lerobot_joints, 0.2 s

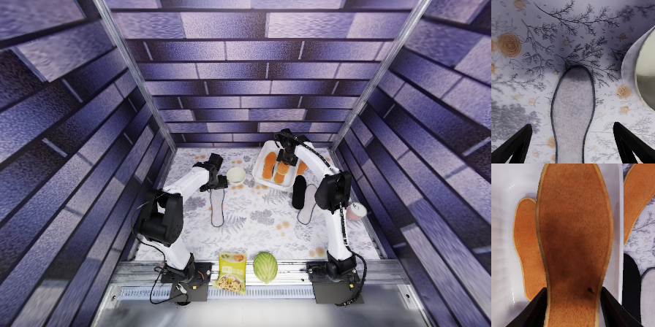R joints 19 133 128 -67 14 39, 508 -178 127, 36 -14 -92, -39 -92 -2, 59. L joints -15 103 74 -48 -6 -25, 372 223 81, 28 5 -96, 17 -99 0, 94. Camera -56 59 798, 64 0 -77, -1 -100 0
{"right_j1.pos": 18.7, "right_j2.pos": 132.9, "right_j3.pos": 128.0, "right_j4.pos": -67.3, "right_j5.pos": 13.8, "right_j6.pos": 39.4, "right_grip.pos": 63, "left_j1.pos": -15.2, "left_j2.pos": 102.5, "left_j3.pos": 73.9, "left_j4.pos": -47.9, "left_j5.pos": -5.6, "left_j6.pos": -24.9, "left_grip.pos": 99}

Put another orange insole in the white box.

{"right_j1.pos": 19.3, "right_j2.pos": 135.4, "right_j3.pos": 125.5, "right_j4.pos": -62.2, "right_j5.pos": 15.2, "right_j6.pos": 41.6, "right_grip.pos": 59, "left_j1.pos": -15.3, "left_j2.pos": 105.4, "left_j3.pos": 73.7, "left_j4.pos": -46.2, "left_j5.pos": -4.9, "left_j6.pos": -24.1, "left_grip.pos": 99}
